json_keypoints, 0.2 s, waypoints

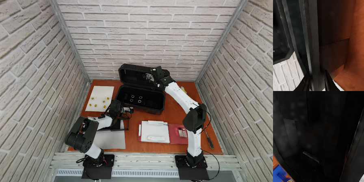R 535 -117 282, 84 -22 -49, 49 -8 87, 0. L 393 177 96, 83 -20 -51, -50 13 -86, 24. Camera -118 60 895, 63 0 -78, 1 -100 1
{"right": {"points": [434.0, -90.2, 341.1, 530.4, -115.8, 273.6, 540.1, -117.4, 291.0]}, "left": {"points": [292.8, 200.6, 157.3, 382.1, 179.6, 76.9, 403.8, 173.8, 114.3]}}

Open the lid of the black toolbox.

{"right": {"points": [439.7, -96.1, 343.7, 537.2, -119.9, 277.2, 546.7, -121.8, 294.8]}, "left": {"points": [292.8, 200.6, 157.3, 388.0, 178.0, 87.1, 397.9, 175.4, 104.2]}}
